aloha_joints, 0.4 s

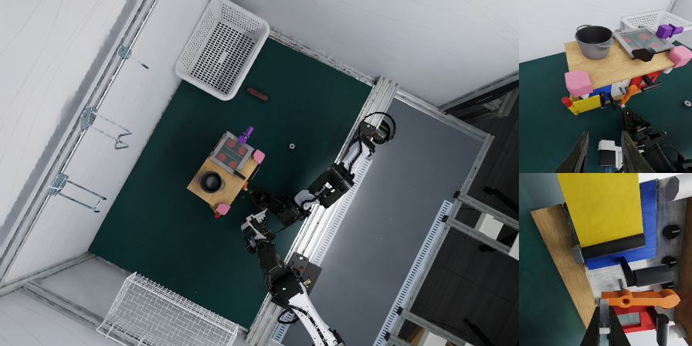R joints 70 138 64 68 75 -72, 310 72 67, 100 -9 -1, -1 -23 97, 8. L joints -29 46 41 -26 -1 -4, 259 167 224, 77 -39 -50, -45 -89 0, 35. Camera 286 43 1378, 2 -4 -100, -89 -46 0
[-0.504, 0.804, 0.718, -0.447, -0.025, -0.063, 0.38, 1.222, 2.403, 1.112, 1.192, 1.313, -1.260, 0.09]

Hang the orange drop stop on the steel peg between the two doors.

[-0.504, 0.804, 0.719, -0.447, -0.025, -0.063, 0.39, 1.222, 2.412, 1.113, 1.218, 1.322, -1.253, 0.00]
